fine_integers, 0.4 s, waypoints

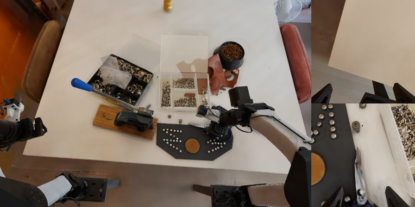R 283 -188 35, 7 49 -87, 97 -22 -5, 65. L 179 481 120, 12 4 -99, 37 -93 1, 94. Camera 58 25 779, 38 1 -93, 5 -100 1
28293,-18791,3510,-21486,-16904,-5201,6535,17919,48058,12008,-30640,-5834,-1953,9424

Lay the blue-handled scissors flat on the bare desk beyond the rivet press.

26558,-21468,4242,-20961,-17752,-4756,8425,17912,48054,11991,-30642,-5838,-1934,9460
